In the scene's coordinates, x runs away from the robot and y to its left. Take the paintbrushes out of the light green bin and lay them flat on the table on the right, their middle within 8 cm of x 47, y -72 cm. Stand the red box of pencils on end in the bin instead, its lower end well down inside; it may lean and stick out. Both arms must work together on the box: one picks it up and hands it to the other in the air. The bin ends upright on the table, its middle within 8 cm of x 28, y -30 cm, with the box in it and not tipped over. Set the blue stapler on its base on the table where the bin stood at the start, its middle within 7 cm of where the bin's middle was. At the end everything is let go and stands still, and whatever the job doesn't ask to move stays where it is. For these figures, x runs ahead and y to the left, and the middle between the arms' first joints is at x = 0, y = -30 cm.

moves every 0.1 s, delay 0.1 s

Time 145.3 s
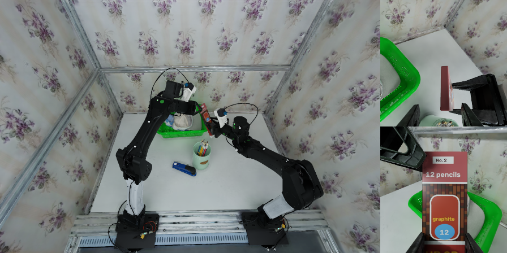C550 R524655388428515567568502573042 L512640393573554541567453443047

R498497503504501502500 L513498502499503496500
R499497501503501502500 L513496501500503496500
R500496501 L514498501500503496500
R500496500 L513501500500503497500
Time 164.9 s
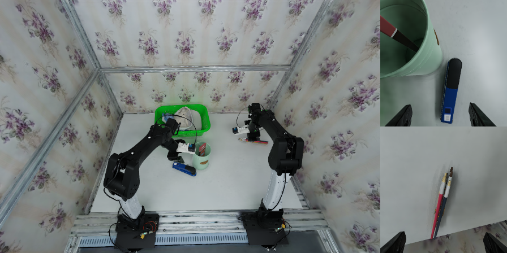C550 R596698396515596524497476597088 L494690350551586493478505403064

R500502499 L492512490497517503500
R500502499 L491512491496514503500
R500502500 L492509491496512503500
R501502500 L492506492496510502500
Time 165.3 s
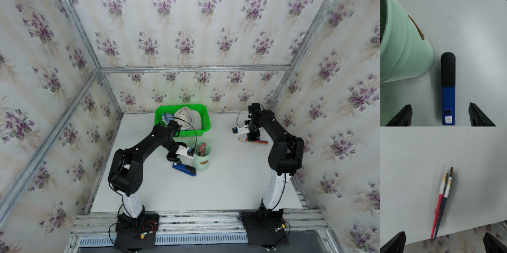C550 R596698396515596524497476597088 L493696349546587486463504407064

R501502500 L493504492496509502500
L493504492496508502500
L493503492496508502500
L494503491495507502500
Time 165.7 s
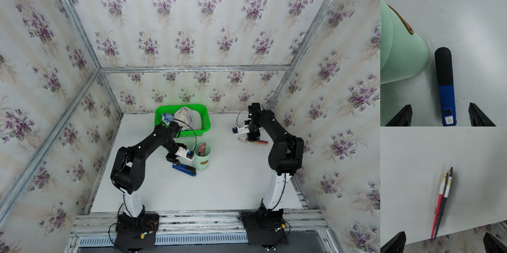C550 R596698396515596524497476597088 L491699349543589483456504410064

L495502491495506502500
L496500491495505501500
L496497491495503501500
L497495491494502500500
